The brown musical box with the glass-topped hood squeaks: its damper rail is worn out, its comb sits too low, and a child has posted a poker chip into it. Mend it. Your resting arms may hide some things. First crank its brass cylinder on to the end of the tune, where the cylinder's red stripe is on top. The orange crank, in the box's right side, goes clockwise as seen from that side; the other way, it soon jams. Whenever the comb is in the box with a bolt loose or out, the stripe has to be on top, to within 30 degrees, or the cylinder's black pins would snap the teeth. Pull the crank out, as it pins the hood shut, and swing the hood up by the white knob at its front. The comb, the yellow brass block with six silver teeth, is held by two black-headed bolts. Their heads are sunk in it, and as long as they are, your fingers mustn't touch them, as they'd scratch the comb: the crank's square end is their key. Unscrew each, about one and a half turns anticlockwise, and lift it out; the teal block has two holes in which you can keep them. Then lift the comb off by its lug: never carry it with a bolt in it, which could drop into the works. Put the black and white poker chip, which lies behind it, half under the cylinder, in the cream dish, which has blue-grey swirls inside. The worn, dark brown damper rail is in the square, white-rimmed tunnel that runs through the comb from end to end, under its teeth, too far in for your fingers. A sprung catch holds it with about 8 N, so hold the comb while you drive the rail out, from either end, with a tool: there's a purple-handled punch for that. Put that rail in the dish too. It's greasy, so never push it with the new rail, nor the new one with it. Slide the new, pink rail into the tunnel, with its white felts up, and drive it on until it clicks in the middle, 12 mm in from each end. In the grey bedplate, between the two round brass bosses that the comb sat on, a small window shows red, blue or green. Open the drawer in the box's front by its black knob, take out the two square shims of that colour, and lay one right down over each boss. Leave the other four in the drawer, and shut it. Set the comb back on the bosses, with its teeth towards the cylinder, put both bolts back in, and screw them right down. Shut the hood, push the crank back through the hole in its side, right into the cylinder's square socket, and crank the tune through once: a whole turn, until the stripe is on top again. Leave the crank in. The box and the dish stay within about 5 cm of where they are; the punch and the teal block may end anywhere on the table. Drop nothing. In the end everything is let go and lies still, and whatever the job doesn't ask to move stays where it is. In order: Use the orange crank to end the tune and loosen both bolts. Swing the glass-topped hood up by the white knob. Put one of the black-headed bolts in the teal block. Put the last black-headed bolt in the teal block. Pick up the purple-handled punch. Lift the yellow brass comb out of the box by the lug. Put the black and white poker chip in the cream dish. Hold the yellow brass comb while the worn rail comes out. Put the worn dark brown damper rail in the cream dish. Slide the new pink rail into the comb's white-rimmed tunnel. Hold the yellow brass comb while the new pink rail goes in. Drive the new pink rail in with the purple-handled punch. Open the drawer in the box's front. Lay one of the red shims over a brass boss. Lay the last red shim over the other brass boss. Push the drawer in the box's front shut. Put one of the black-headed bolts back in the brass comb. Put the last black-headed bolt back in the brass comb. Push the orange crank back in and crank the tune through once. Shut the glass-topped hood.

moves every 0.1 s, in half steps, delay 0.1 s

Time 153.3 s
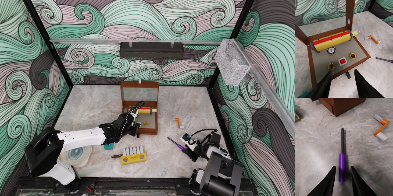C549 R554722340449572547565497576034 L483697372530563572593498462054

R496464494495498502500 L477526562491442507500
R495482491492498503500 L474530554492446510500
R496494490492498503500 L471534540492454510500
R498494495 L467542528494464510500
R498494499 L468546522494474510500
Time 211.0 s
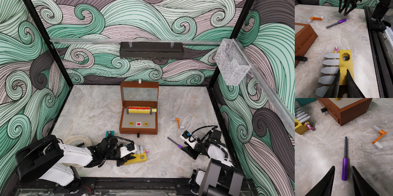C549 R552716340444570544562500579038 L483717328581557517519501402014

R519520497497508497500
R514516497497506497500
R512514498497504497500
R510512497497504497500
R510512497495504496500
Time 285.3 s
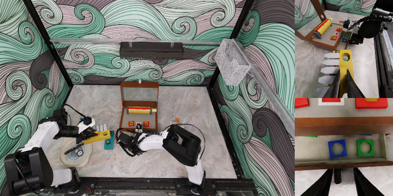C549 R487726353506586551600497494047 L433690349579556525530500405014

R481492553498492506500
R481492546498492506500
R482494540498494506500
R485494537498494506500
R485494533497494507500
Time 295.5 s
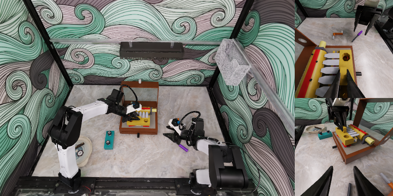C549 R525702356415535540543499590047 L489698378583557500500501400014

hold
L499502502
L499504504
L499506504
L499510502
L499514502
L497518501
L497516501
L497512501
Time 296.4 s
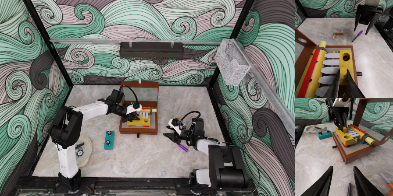C549 R525702356415535540543499590047 L489699379583556500500501400014

L499508502
L499506502
L499506502
L498506499
hold
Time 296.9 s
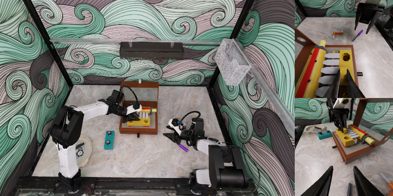C549 R525701356415535540543499590047 L489700379583556500500501400014

hold
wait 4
L500504500
L500510500
L500510500
L500508500
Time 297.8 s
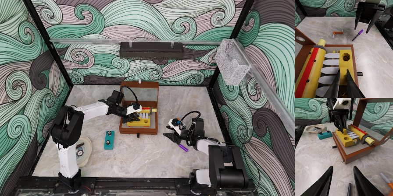C549 R525701356415535540543499590047 L489701379583556500500501400014

L500504500500500500520
L500500500500500500520
L500502500500500500517
L497506497
L495508496
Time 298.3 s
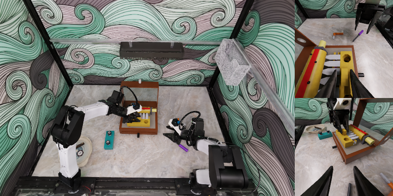C549 R525701356415535540543499590047 L490701379584555501499503400033

L495508496
L495508496
L495508496
L486498497
L477488497
L464460494
L449432493500498504500
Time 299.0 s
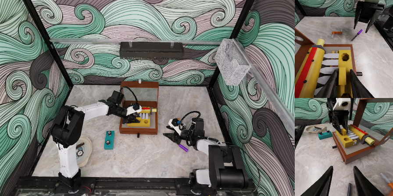C549 R525701356415535540543499590047 L488702378582557499499499400033

L435436478504494512500
L431452464505492519500
L425484451502490527500
L437510458499490525500
L432524460497488529500
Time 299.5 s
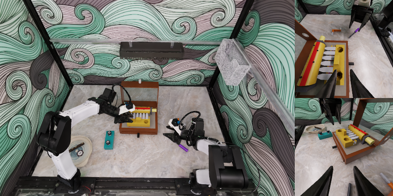C549 R525701356415535540543499590047 L477693371577563502503499400033

L426524460499488530500
L416520451499486534500
L432510464502488527500
L431512464501488529500
L426518460501488530500
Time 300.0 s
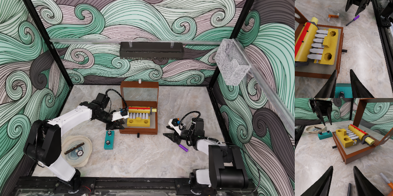C549 R525701356415535540543499590047 L466696363567574505510499400033

L413522448499486534500
L429516461500488528500
L429516461499488530500
L431520462499490530500
L428522458499490530500
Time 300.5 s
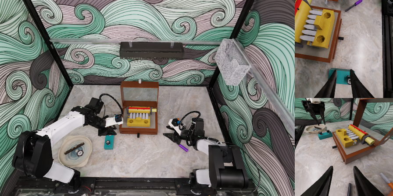C549 R525701356415535540543499590047 L454699354554584508516499401033

L434518461500490528500
L448514473500492522500
L462522483500494517500
L471528491499496513500
L477528493500496511500
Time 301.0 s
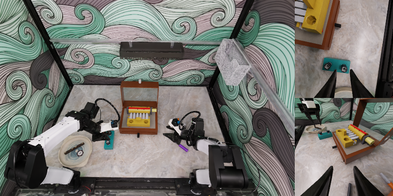C549 R525701356415535540543499590047 L447702348545589509520499402033

L480524501503496508500
L485520505504498506500
L484518507506498507500
L486518507506498507500
L486520507504498506500
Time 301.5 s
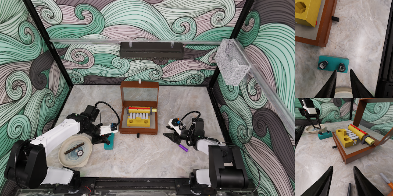C549 R525701356415535540543499590047 L445706347544590508520499402033

L487514506504498506500
L488510508504498506500
L489508506504498506500
L489506506502498505500
L490506504
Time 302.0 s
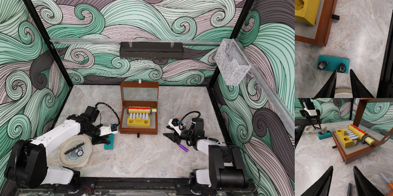C549 R525701356415535540543499590047 L445707347543590509521500402033

L490506504
L490506503
L493504501
L496504500
hold
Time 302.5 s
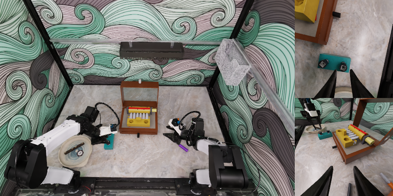C549 R525701356415535540543499590047 L444708348541591510521501402033

hold
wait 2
L498512499
L497522497
L497522497
L500518500
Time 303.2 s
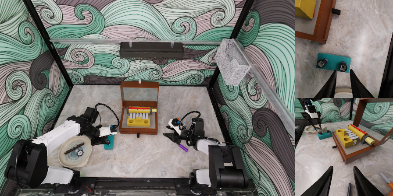C549 R525701356415535540543499590047 L443711347541591509521500402033

L502514505
L504516506
L503516503
L502516505
L502514505
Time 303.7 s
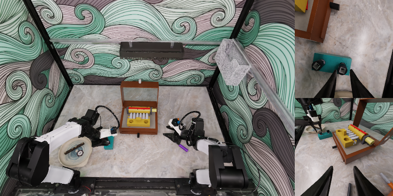C549 R525701356415535540543499590047 L443714347541591510521501402033

L503510503
L503504503
L503500503
hold
hold
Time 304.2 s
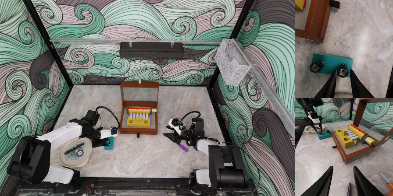C549 R525701356415535540543499590047 L443715348541591510521501402033

hold
hold
L503500499501498498467
L503500499501498498467
L503500499501498498478
L503498499501500498478
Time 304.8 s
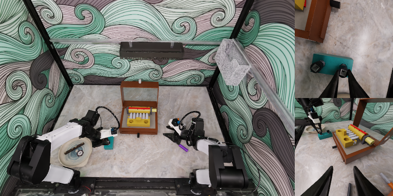C549 R525701356415535540543499590047 L443715348541591511521502402023

L503500499501500498478
L503488499
L503478499
L503450499
L502422501
L507394505500498500490
L512382507498494499490
L527404517496486500490
L542430525493480501490
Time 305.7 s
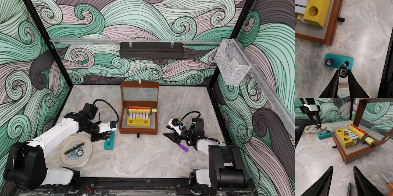C549 R525701356415535540543499590047 L445699352542589515524505403023

L552452536490474503490
L535474531490476503490
L536474540494472504490
L541468549497470503490
L558458564501468503490
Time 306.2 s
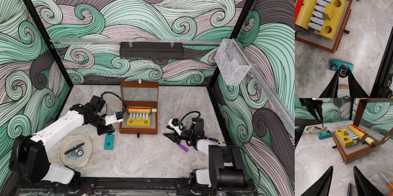C549 R525701356415535540543499590047 L454693358540590516535501406023

L544466552502474501490
L541468553502472501490
L544466556502470501490
L559458569502468501490
L544466552502474501490
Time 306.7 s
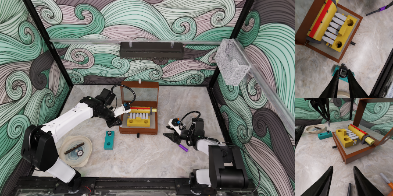C549 R525701356415535540543499590047 L465688368538590522548501412023

L537476547501474503490
L531486540500474504490
L538488545500476504490
L533490541501478503490
L522488532501482503490
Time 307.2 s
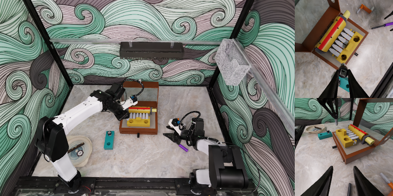C549 R525701356415535540543499590047 L473687376534590525559501419023

L512496520503488503490
L509502510503492503490
L509508506504494501490
L509514506
L507518505
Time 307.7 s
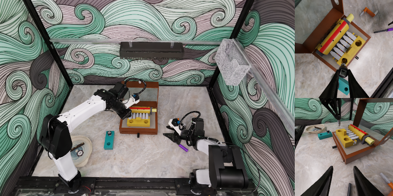C549 R525701356415535540543499590047 L474689377533591526562500422023

L508514507
L510508508506498502490
L509502510506498500490
L507500509
L505500509
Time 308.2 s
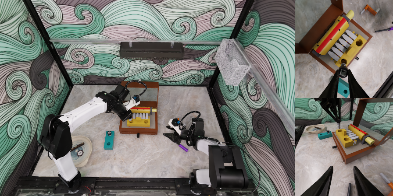C549 R525701356415535540543499590047 L475691377533591527562500422023

L503498508
L503496508
L503496508
L503496508
L502496505
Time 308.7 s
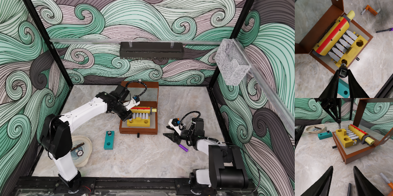C549 R525701356415535540543499590047 L475691377532590528563501422023

L502496505
L502496505
L503496503
L503496503
L503496503
L503496503
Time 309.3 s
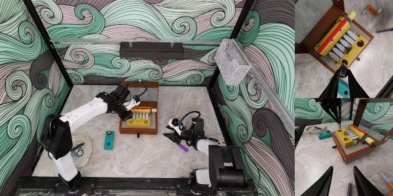C549 R525701356415535540543499590047 L475691377532590528563502423023

hold
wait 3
L501504496
L503508493
L501516492
L499526491
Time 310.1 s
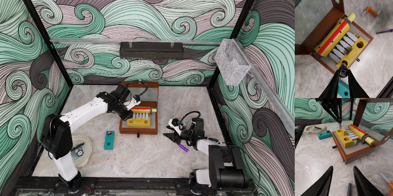C549 R525701356415535540543499590047 L476691378533590530563503422023

L493532491
L493532491
L494528493
L494526493
L494526493
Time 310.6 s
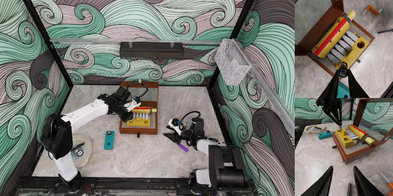C549 R525701356415535540543499590047 L476694378533590530563503422023

L494528493
L494524493
L494522493
L493520491
L493520491
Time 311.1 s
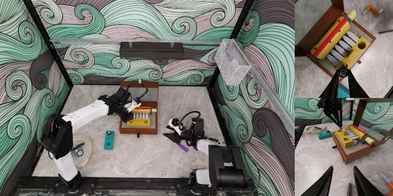C549 R525701356415535540543499590047 L476695378533589530563503422023

L493520491
L493520491
L493518491
L493516491
L491516490494502504490
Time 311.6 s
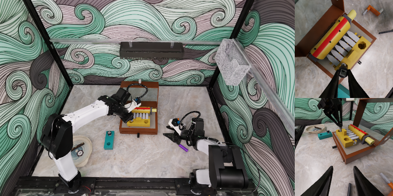C549 R525701356415535540543499590047 L476695378534589531563503422023

L491516490494502504490
L491516490494502504490
L493516491494500504490
L493516491494500504490
L493516491494500504490
L493516491494502504490
L491516490494502504490
L491498490494502504490
L491478490494500504490
L492480488494500504490
L493480491
L500480500
L502480505
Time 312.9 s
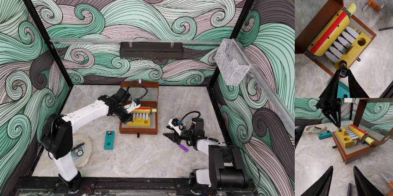C549 R525701356415535540543499590047 L475696376532591527563502422023

L502482505
L502482505
L502482505
L502482505
L502482505
L502482505
L502484505
L502488505
L501494503
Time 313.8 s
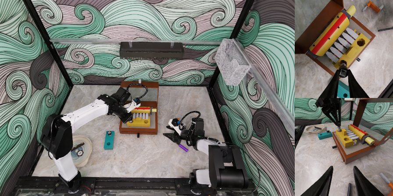C549 R525701356415535540543499590047 L475694376532591528563502422023

L501496503
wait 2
L499504502
L499510502
L499516504
L499518504
L499522502
L500526500
